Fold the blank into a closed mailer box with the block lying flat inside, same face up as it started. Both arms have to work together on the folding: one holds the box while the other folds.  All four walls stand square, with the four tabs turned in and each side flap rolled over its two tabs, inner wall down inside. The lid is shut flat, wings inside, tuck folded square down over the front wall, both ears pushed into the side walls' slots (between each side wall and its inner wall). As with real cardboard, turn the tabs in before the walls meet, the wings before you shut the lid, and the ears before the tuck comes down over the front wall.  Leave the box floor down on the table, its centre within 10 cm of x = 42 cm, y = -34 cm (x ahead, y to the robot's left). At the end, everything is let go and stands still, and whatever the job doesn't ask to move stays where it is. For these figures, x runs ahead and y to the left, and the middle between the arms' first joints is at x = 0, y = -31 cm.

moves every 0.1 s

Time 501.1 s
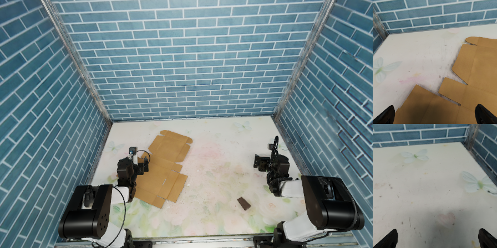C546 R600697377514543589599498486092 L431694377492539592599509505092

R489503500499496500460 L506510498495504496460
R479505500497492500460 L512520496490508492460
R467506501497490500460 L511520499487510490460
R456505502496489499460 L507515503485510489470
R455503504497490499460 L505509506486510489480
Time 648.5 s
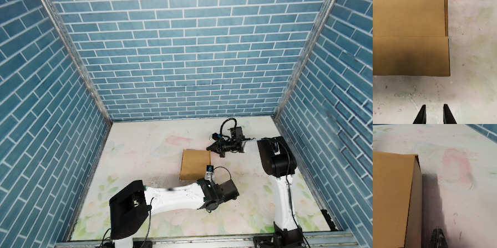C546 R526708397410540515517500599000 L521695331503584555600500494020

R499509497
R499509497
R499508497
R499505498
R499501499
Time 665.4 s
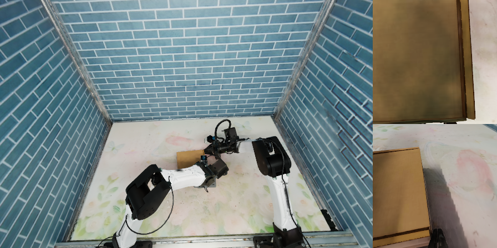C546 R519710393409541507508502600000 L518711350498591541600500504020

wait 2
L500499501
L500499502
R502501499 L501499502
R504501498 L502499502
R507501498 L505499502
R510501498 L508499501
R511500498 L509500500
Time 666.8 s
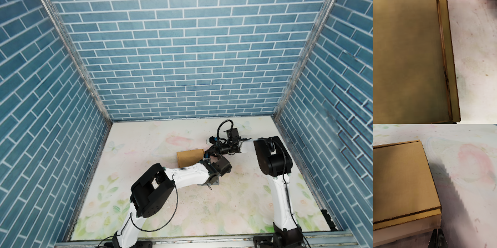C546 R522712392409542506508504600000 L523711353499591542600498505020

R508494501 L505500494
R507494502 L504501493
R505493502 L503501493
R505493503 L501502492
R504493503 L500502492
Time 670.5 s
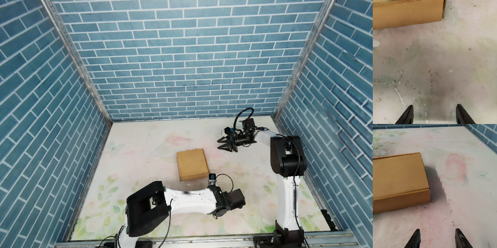C546 R540696395409540507508499600039 L524706326496588548600502505049

R500508496496500500500 L501486500501500497500
R500507497497500500500 L501487500501500497500
R500507497497500500500 L501487500
R500507497497500500500 L501488500
R500507497497500500500 L501491500
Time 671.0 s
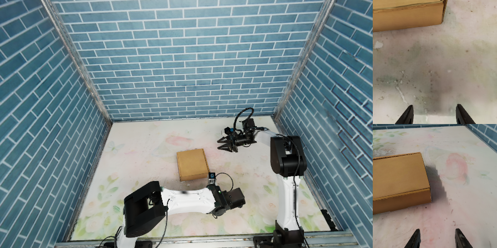C546 R540696395409541507508500600039 L524704326498587548600500505049

R500507498 L501496500
R500507498
R500506498
R500506498
R500506498
R500506498
R500506499
R500505499
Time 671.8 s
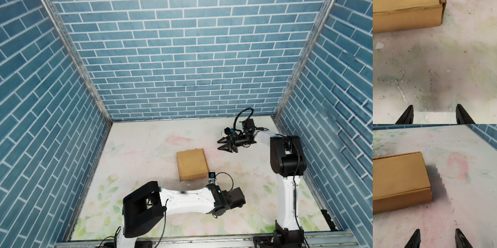C546 R540697395409541506508502600039 L524703326498587549600499505049

R500504499
hold
hold
hold
hold
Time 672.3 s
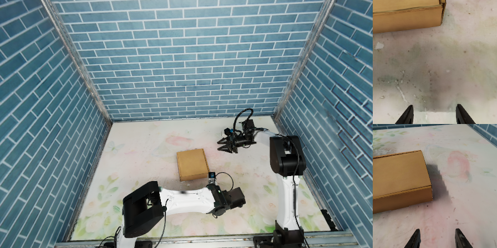C546 R540698395409541506508502600039 L524703326498587549600499505049

hold
hold
hold
hold
hold
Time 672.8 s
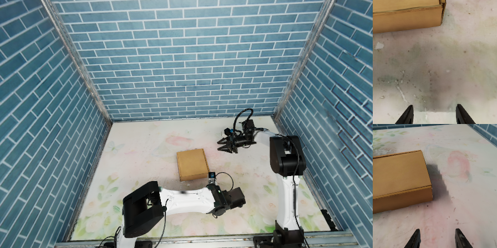C546 R540698394409541506508502600039 L524703326498587549600499505049

hold
hold
hold
hold
hold
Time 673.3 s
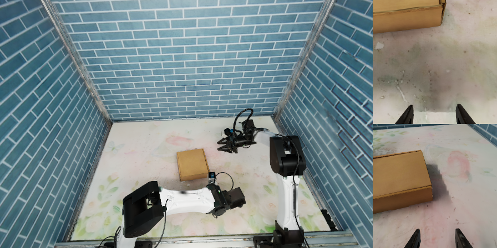C546 R540698394409541506508502600039 L524703326498587549600499505049

done
